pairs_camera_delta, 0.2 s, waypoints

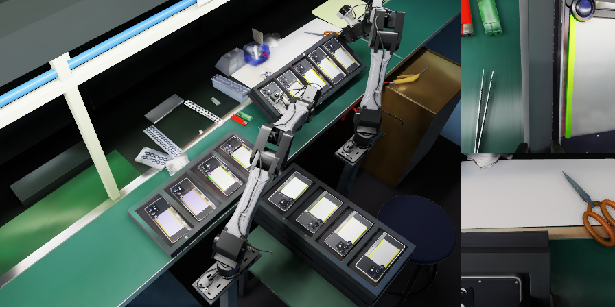R 475 -500 1791, -50 5 87, 72 -53 44, 16. L 199 -124 1563, -25 2 97, 75 -62 21, 18. Camera 1236, -1 -61 -79

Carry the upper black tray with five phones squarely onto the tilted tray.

R: position x=-6 y=-10 z=+6 rotation rx=+2.7 ry=-0.5 rz=-0.3 grip=-16 | L: position x=-2 y=+0 z=+15 rotation rx=+0.3 ry=+0.4 rz=-0.5 grip=-18
